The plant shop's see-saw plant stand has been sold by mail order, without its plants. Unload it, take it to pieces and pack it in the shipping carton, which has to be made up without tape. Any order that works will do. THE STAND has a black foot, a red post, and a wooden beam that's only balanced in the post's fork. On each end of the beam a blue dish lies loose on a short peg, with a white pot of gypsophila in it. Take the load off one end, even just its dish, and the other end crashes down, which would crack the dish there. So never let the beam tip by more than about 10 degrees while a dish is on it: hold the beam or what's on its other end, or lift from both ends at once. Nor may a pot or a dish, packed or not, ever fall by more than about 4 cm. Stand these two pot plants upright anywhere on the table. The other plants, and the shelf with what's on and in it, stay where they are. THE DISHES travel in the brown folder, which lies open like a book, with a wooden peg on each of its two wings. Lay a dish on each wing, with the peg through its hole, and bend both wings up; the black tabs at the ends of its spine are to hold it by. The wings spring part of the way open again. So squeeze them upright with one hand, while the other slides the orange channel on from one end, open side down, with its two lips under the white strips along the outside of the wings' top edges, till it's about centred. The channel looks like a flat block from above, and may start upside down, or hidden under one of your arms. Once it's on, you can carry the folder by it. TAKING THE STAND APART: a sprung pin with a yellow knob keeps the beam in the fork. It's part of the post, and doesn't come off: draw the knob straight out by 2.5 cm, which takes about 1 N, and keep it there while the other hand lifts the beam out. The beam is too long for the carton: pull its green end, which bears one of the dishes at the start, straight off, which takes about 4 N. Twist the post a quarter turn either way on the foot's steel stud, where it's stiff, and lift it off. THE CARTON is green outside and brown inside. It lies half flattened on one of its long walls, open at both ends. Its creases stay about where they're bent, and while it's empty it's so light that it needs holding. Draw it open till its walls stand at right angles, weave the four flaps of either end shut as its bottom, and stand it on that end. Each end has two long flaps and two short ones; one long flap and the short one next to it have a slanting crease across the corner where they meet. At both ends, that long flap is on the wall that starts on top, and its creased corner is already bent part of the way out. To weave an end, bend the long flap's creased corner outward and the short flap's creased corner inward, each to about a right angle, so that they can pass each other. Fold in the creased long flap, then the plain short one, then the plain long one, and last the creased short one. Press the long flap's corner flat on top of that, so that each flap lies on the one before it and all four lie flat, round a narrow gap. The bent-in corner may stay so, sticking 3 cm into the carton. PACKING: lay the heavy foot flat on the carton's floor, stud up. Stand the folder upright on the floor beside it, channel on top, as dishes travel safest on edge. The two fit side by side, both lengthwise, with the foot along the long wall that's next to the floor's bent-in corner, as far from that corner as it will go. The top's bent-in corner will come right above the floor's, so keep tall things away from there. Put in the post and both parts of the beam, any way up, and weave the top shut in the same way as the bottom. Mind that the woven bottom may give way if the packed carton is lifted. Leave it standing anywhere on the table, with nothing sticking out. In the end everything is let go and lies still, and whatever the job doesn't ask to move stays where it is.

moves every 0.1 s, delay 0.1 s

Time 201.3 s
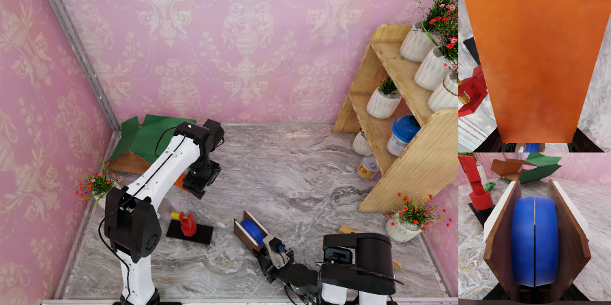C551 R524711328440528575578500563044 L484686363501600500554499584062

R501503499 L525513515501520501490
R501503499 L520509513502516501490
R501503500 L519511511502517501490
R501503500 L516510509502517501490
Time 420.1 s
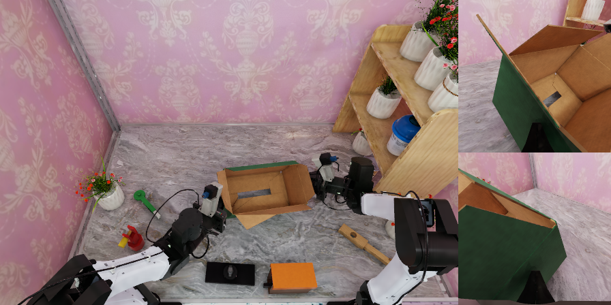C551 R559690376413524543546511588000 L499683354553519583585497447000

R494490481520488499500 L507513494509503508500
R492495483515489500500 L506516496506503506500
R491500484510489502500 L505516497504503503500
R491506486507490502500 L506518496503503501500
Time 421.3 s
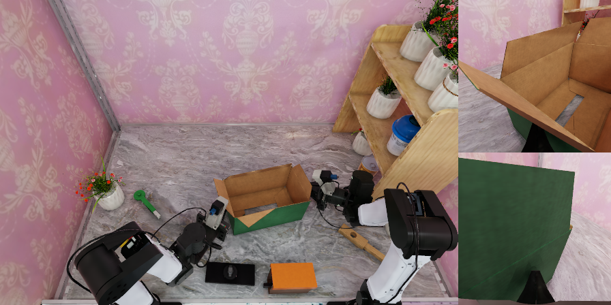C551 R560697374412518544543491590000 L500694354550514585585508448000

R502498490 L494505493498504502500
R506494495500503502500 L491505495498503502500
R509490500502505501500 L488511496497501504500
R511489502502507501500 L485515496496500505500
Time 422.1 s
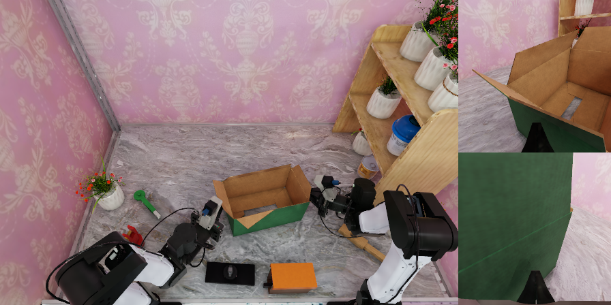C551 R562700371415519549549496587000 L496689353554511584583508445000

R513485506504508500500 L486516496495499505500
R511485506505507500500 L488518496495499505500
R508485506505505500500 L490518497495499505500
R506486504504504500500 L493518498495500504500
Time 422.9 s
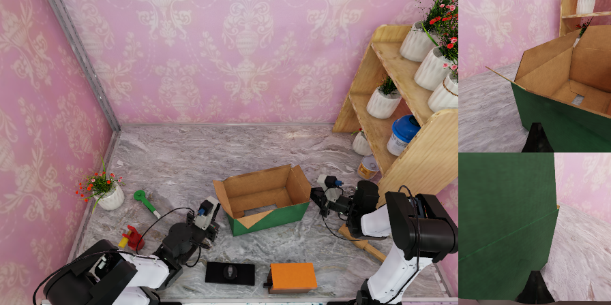C551 R564700372418519554555495584000 L493690352553513584584508446000

R504486503504502500500 L495516498496499503500
R504486503504502500500 L495515498496499503500
R504487503504501500500 L495515498496499503500
R504487502504501500500 L495515498496499503500
R504489502503501500500 L495515498496499503500
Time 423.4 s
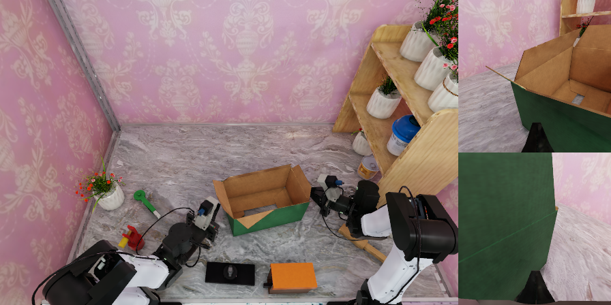C551 R565699372419519555555494583000 L493690352553513584583508446000

R503491502 L495515498496499503500
R502491502 L496514499496499503500
R502492502 L497509500497499502500
R502492501 L498505501
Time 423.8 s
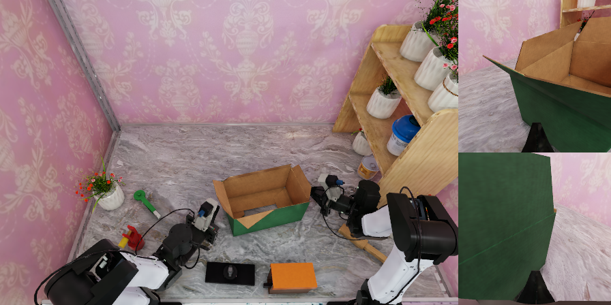C551 R565699372419519555555494583000 L493692352553516583583509445000

R502492502 L498504501
R502492501 L498503501
R502492501 L498503501
R502492502 L498503501
R502493501 L498503501
R502493501 L498503501
R502493501 L498503501
R502493502 L498503500
R502493501 L499503500
R502494501 L499503500
R502495501 L499503500
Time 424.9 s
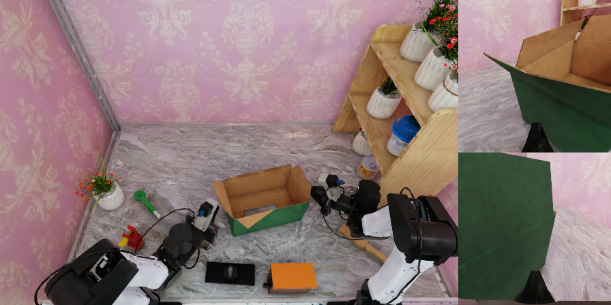C551 R565698372419518556555493583000 L492693352553516584584509446000

R502495501 L499503500
R502495501 L499503500
R502496501 L499503500
R501498501 L499502500
R501498501 L499502500
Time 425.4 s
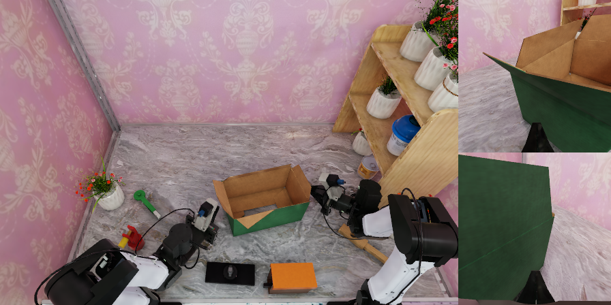C551 R565697372419518556556492583000 L492693352552517583584509446000

R501498501 L499502500
R501498501
R501498501
R503488490 L489499497496499502500
R504478478 L478498494491498504500
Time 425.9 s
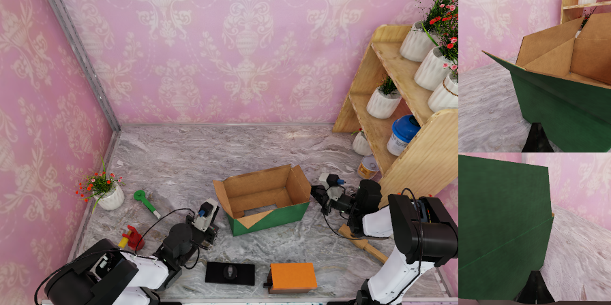C551 R565697372419518556556492583000 L492694352552518583584509446000

R505471468 L470495491488497505500
R502481474 L479505491487499506500
R502488473495497498500 L481517490481500509514
R503491470492496495500 L478516489478501510508
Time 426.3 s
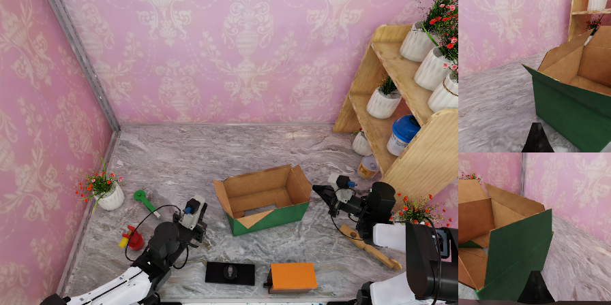C551 R568685365421516559558488581000 L483688350548523585586508450003

R505485464492495493500 L470508487478500509505
R502482460491493489514 L466496484480500508505
R500485459487492487506 L466500480477501509508
R498493459485492487500 L470505478477502509500
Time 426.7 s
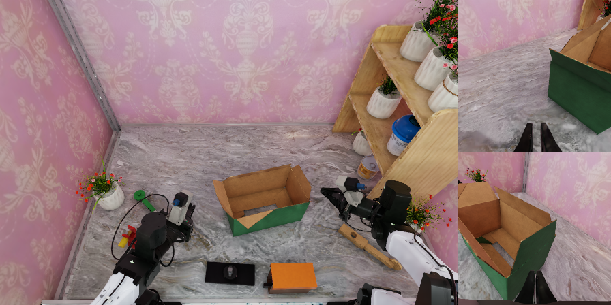C551 R570676357422523558556482581006 L471685349541536584589506454012

R493500454483492486500 L471506475476503508509
R488502451482493485506 L471503474477504508509
R487501454484494485506 L473497476480504506505
R483500455486493484511 L474495476481505506509
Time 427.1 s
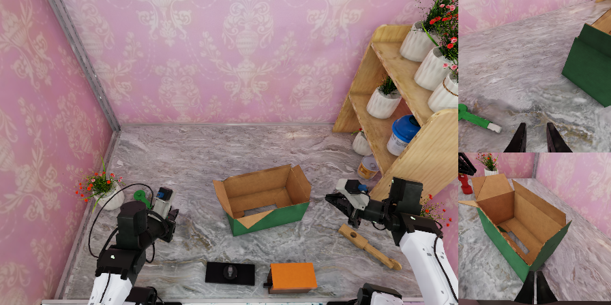C551 R569670345424541551548482586007 L456684345531558575591504459023

R480502455486494483509 L474496475480505506509
R481503460487495484505 L477495477482505505505
R480504463488497483508 L479494478483505505509
R479505466488499483508 L479494478483505504509
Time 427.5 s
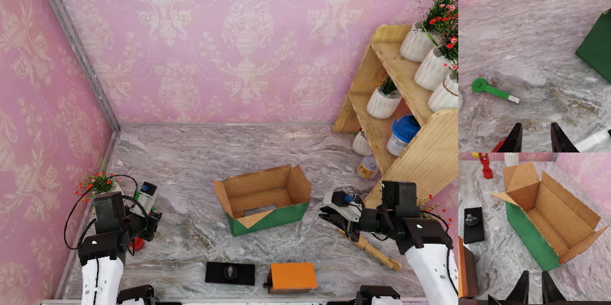C551 R562669334427555541537482591017 L446683342525572565592503462033

R479506469488500483500 L479494479484504504505
R480507474490503483508 L480495481485504504510
R479508479491505482508 L482497481485504504509
R477508481492505482500 L481497482485503505505
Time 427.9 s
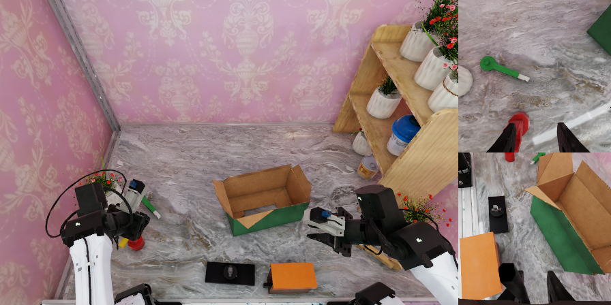C551 R550670320435571527523485596030 L436683338521584550593499462049

R475509487493507482508 L481499483484501506506
R474512491494508482508 L481502484484501507506
R472513491495507482500 L481505484483500507500
R482508497498507487500 L486502487488500505500
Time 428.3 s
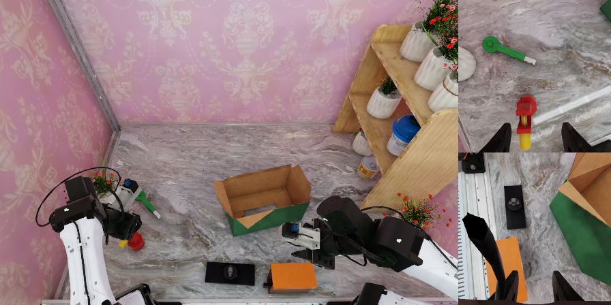C551 R539675312450584518518489598037 L429685335516592536593499463054

R479508498498505488508 L488504488488499505500
R475508496498503489508 L489507489487498506500
R465512492497500487500 L487510489485498507500
R473511493497500489500 L489507491488498505500
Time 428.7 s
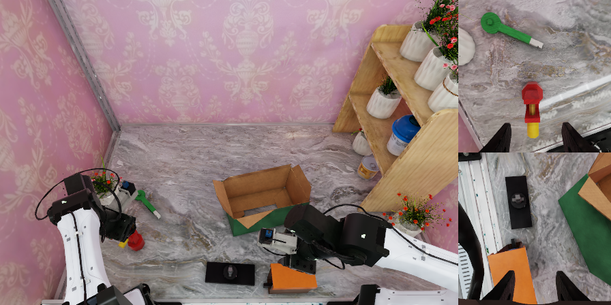C551 R532678310460590516518490598045 L425688333511596527593499464054

R475512495497500489508 L494500494493498504500
R473513496497500489508 L498495496497499502500
R465518494496497487500 L500493497
R474516495497498489500 L501493498
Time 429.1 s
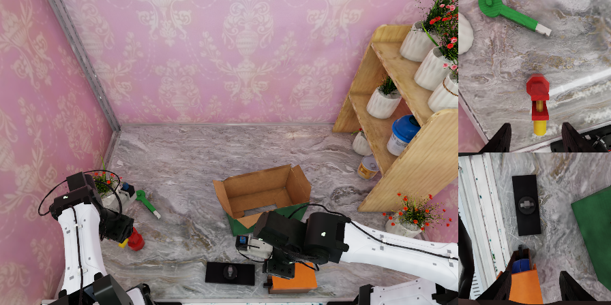C551 R521684308472595511515493599052 L423690332507598520594501465054

R476518498496498488500 L502494498
R475519499496497487500 L502494498
R469522500495496486500 L502494497
R477522497496496487500 L502494497
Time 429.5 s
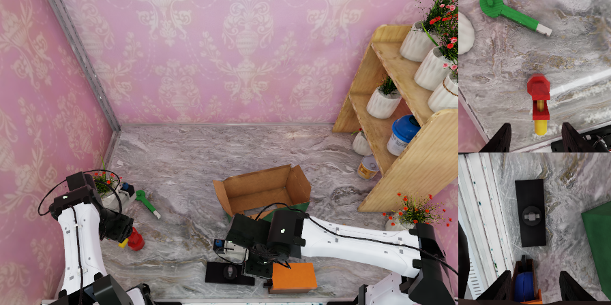C551 R511690309482598507513496599052 L422690332507598520594501465054

R485520497496496488500 L502494497
R489515498497496490500 L502494497
R488515499497495491500 L502494497
R490516499497495491500 L502495498
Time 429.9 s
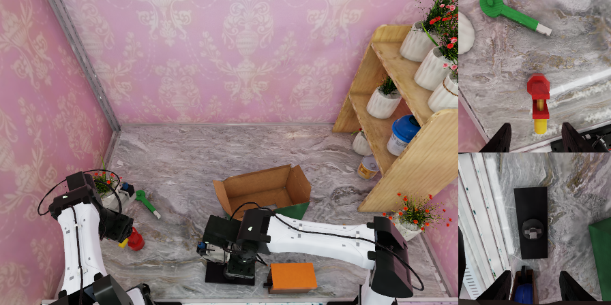C551 R504695310490599504511497599052 L422689332507598520594501465054

R493515498497495491500 L502497498
R496512497497495492500 L502499499
R497511497497496493500
R498511497497496493500
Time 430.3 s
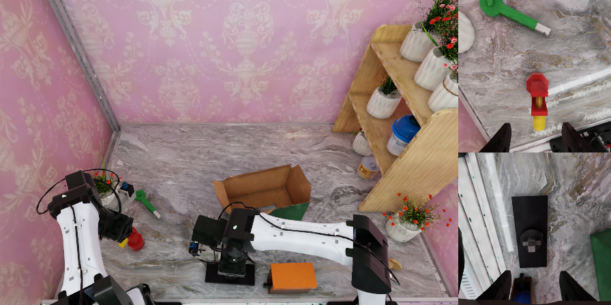C551 R501698311494600503510498600052 L423689331507598519594500465054

R497511497496496493500
R497512497496496493500
R499510497497496493500
R502509495497496494500
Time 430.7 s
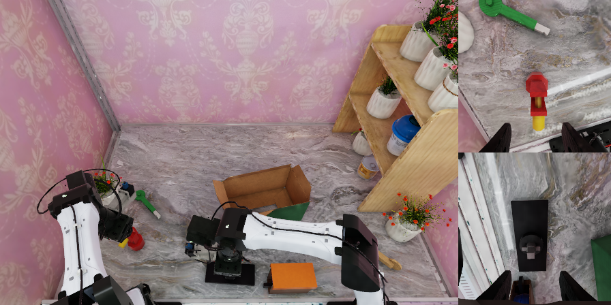C551 R499699311496600502509498600052 L423689331507598519594500465054

R503507495497497495500
R504506496497497495500
R503506496497497495500
R503506495497497496500
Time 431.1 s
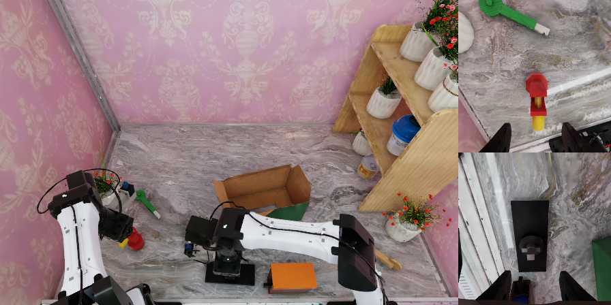C551 R499700311497600502508498600052 L423689331507598519594500466054

R502507495497497496500
R503507495497497496500
R503507495497497496500
R503507495497497496500
R503507495498497496500
R503507495498497496500
R503506496498498496500
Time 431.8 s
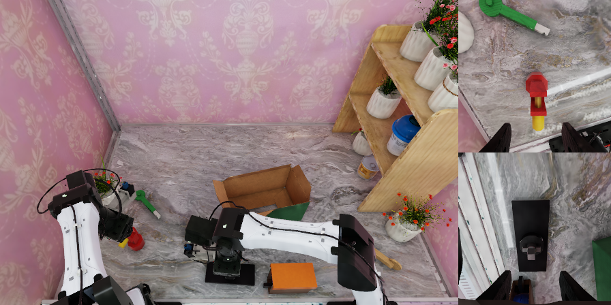C551 R499700311498600501507499600052 L423689331507598519594500466054

R503506497498498496500
R503506497498498496500
R502505497498498497500
R502505497498498497500
R502504497498498497500
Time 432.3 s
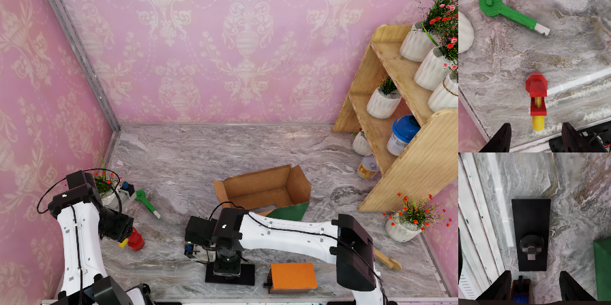C551 R500700311498600501507499600052 L423689331507598519594500466054

R501504497498498497500
R501504497498499497500
R501504497498499497500
R502505497498499497500
R502504497498499497500
R502504497498499497500
R502504497498499497500
R501504497499499497500
R501504497499499497500
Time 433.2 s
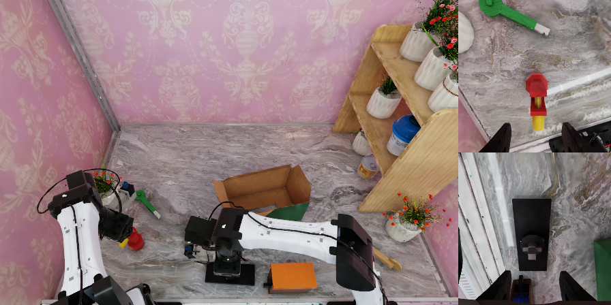C551 R500700311499600501507499600052 L423689331507598519594500466054

R501504498
R502503498
R501503498
R501503498
R501502498
R501502498
R501502498
R501503498
R501503498
R501502498
R501502498
R501502498
R501502498
R500502498
R501502498
R500502498
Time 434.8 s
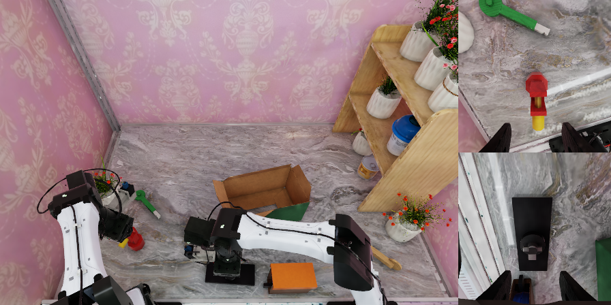C551 R500701311501600500507500600052 L423689331507598519594500466054

R500501498
R500501498
hold
hold
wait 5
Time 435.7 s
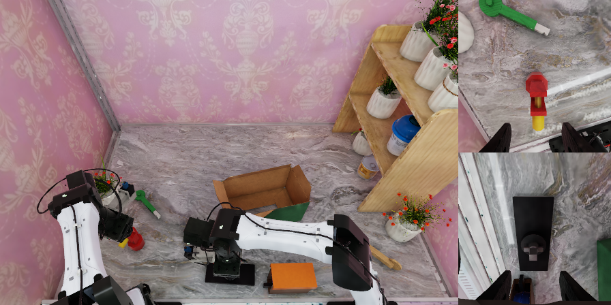C551 R500701310501600500506500600052 L423689331507598519594500466054

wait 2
R502509500 L501507500500499500500
R504517500 L503515501500497500500
R505523500 L503522502
R505524500 L503527501500497500500
R501518501 L501524503
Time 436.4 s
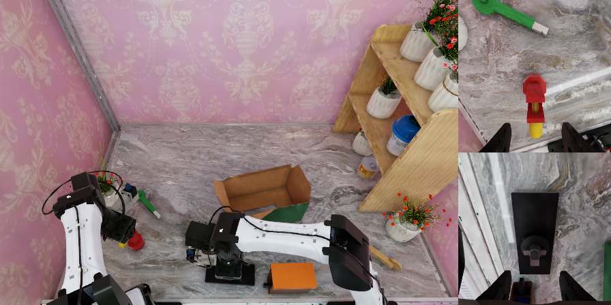C551 R502706310503600499506500600052 L424692331507598518594499466054

R498514502500501503500 L500521504
R498512502 L499518505
R499509502 L499513503
R501509502 L500513502
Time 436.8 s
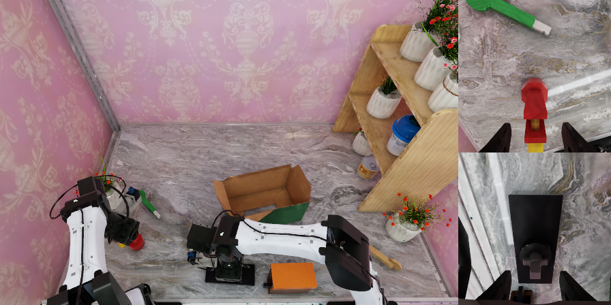C551 R501710310501600499506500600052 L424698332507598519594500467054

R502509502 L501513501
R503510502 L501515500
R503510502 L501516499
R503511502 L501515500
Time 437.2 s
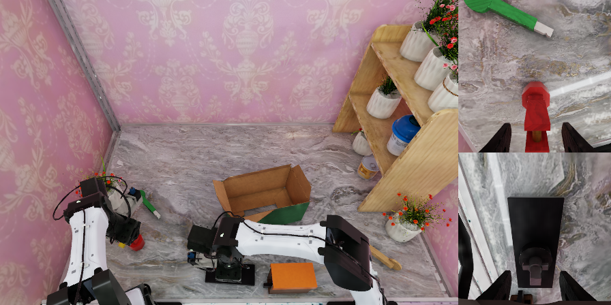C551 R501711310501600500506500600052 L425700333506598520594501467054

R503510501 L501512499
R504509501 L500509499
R504507502 L500507498
R504506502 L501507497
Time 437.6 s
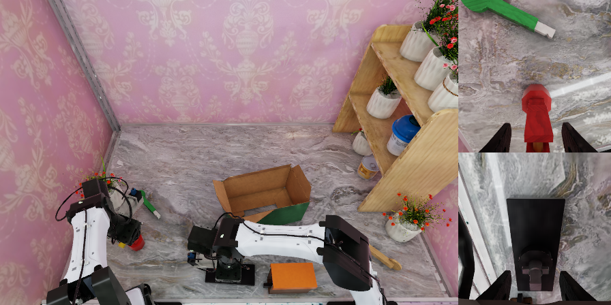C551 R501712310500600500506500600052 L424701334506598520594501467054

R504506501 L501507496
R504506501 L501507496
R504506501 L501507496
R504506502 L501507496
R504506501 L501507496
R503505501 L501507496
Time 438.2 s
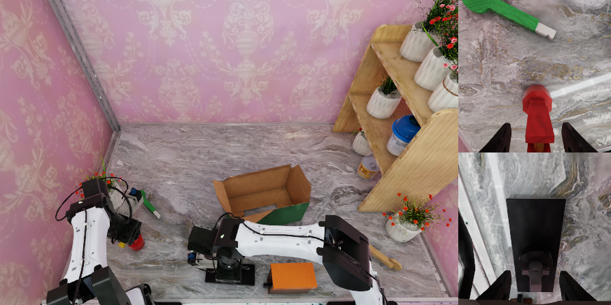C551 R501712310500600500506500600052 L424702334506598521594501467054

R502504501 L501506497
R503504501 L500503498
R503504501
R503504501
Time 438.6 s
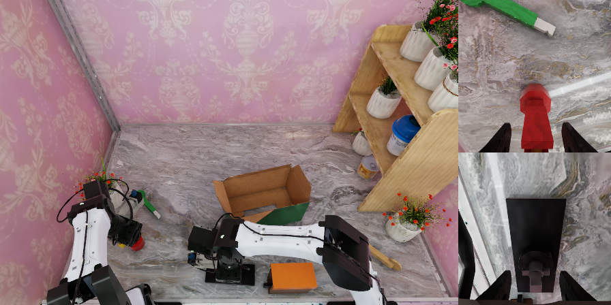C551 R501713309500600500506500600052 L425703333506598519595500468054

R503503502
R503503502
R503503501
R502503501
R502503501
R502503501
R503503501
R503503501
R502503501
R502503501
R502503501
R502503501
R502502501
R502502501
R502502500
R501502500
R501502500500500500463 L500500500500500500460
R501501501500500500463 L500500500500500500460
R501501501500500500481 L500500500500500500477
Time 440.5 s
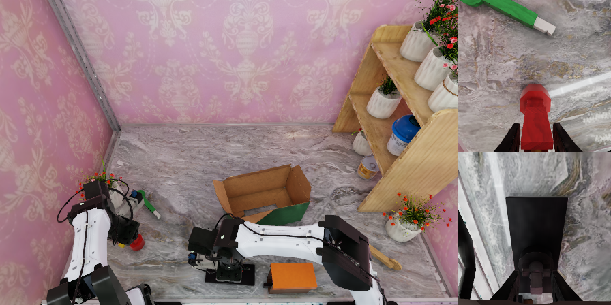C551 R501713309500600499506501600017 L425703333506598519595500468022

R503503501 L501500500500500500490
R502503500 L501500500500500500491
R502502500 L500500500500500500491
R502502500
R502502501
R502502501
R502502500
R502502500
R502502500
R502502501
R502502501
R502502500
R502502500
R502502500
R502502500
R502502500
R502502500
R502502500
R502502500
R502502500500500499484
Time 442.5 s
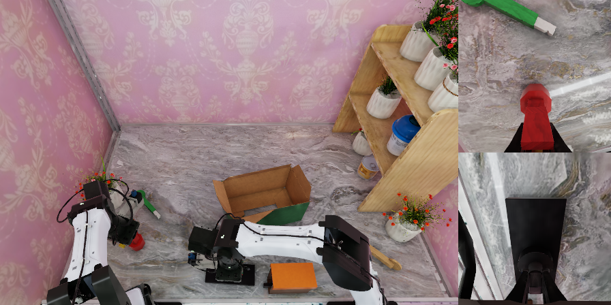C551 R501713309500600499506501600016 L425703333506598519595500468022

R502502500500500499484
R502502500500500499485
R502502500
R502502500
R502502500
R502502500
R502502500
R502502500
R502502500
R502502500
R502502500
R502502500
R498491501501500502490 L500497500
R494479503502500505490 L500495500
R493467503502500506490 L500487500
R491455504503500508490 L500480501
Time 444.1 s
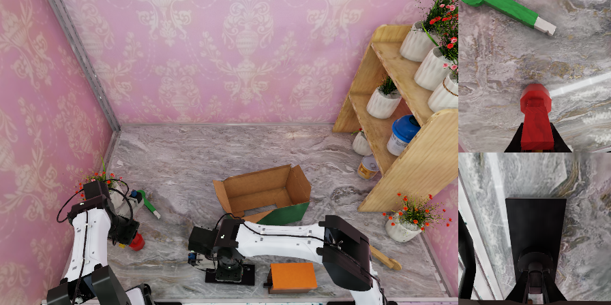C551 R501713309500600499506501600016 L425703333506598519595500468022

R492438504503500509490 L503467503501503500490
R492425505504500511490 L506458507503506500490
R494418506505499513490 L511462508504509500490
R498416506506499515490 L515471506503511499490
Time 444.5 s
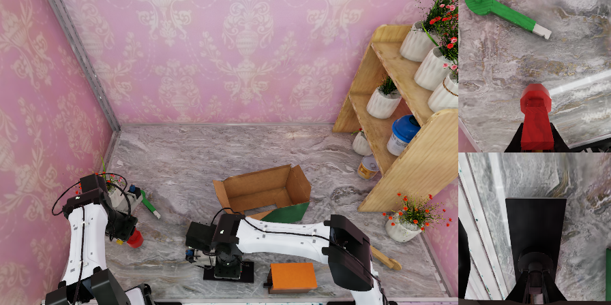C551 R500704310499600500506500600016 L425696334507598519594500466022

R502418506507499515490 L517479503502511498490
R503434506506499513490 L513484503503509497490
R503436508507499513490 L514483507504510497490
R502434510508499514490 L517482510506512497490
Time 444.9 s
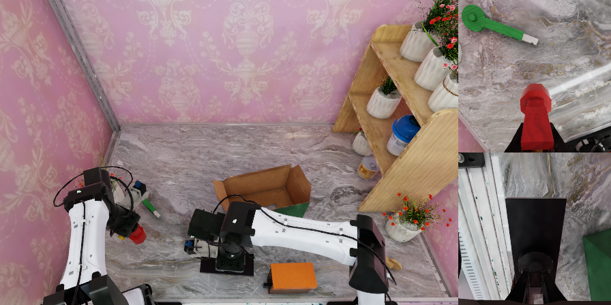C551 R500689310491600502505498600016 L429692334509598518590500457022

R501427511509499516490 L521479512507515497490
R500431510509499517490 L518481511506512497490
R502428511510499518490 L517481511506512497490
R505427512511499518490 L518481511506513497490
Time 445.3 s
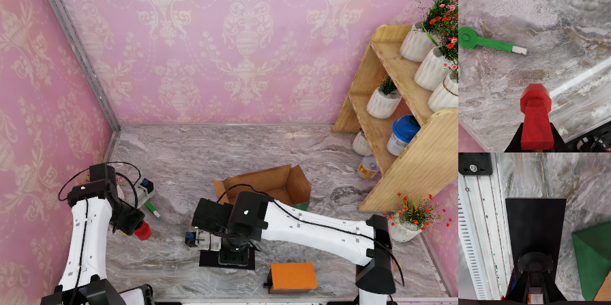C551 R501677312484599505503495600016 L434688336512597520584500446022

R505424514512499519490 L521480512506515496490
R504430513511500518490 L518482511505513496490
R507429514512500519490 L518483511505513496490
R509428515513499519490 L519483511505513496490
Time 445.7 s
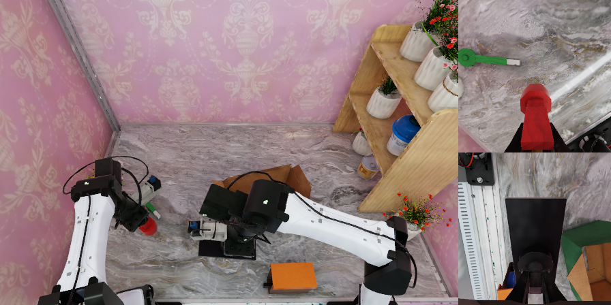C551 R501667314476597509502491600016 L438685338515597521578501437022

R510424517515499520490 L522482512506515496490
R508429516514500520490 L519483511505513496490
R510428518516500521490 L519483510505513495490
R513428519517500520490 L520483510505513495490
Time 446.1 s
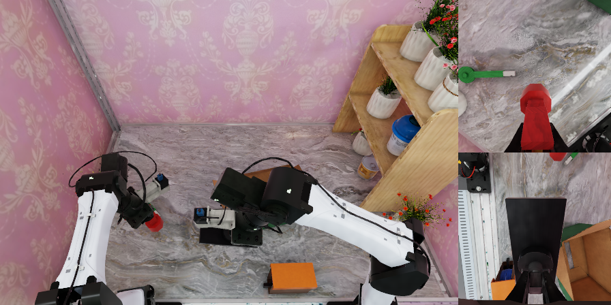C551 R503654318467593516502484599016 L443682340520596521569502427022

R515424522519500521490 L523481511505515495490
R512428520518500521490 L520483510505513495490
R516429523519500520490 L520482510505513495490
R518430526521500520490 L520482510505514495490
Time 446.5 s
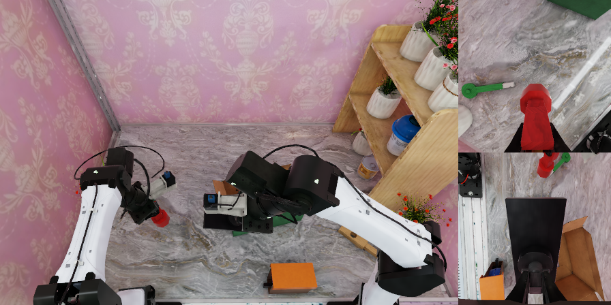C551 R507645323461589523502476597016 L447680342524595521560502420022

R521428530523501520490 L523480511506516495490
R518432526522501519490 L520483510505513495490
R518436529524501517490 L521483509505513495490
R520440534525501514490 L522482509505514495490
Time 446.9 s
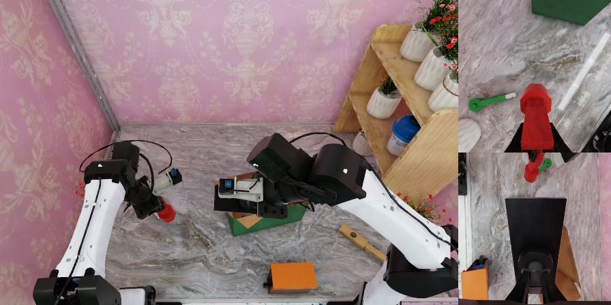C551 R514637331457584533503465593016 L452677345528594520549504413022

R523443540526501511490 L525480510505516495490
R520447534524501511490 L520483509505513495490
R519458533521500507490 L520483508505513495490
R519466533519499503490 L521483508504514495490
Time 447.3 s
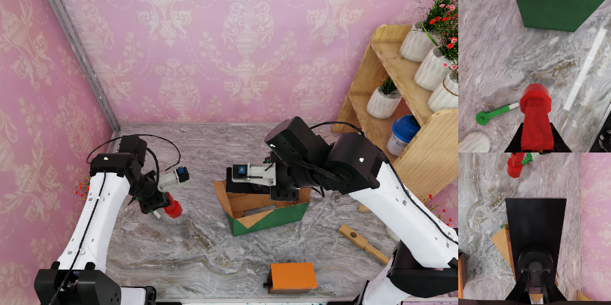C551 R520634340459581542502455589016 L456674346531593519539506408022

R521474536518499499490 L525480510505516494490
R516474531516500501490 L521483508505513494490
R513484530513499498490 L515487504503509495490
R510494531511498495490 L510489502503505496490
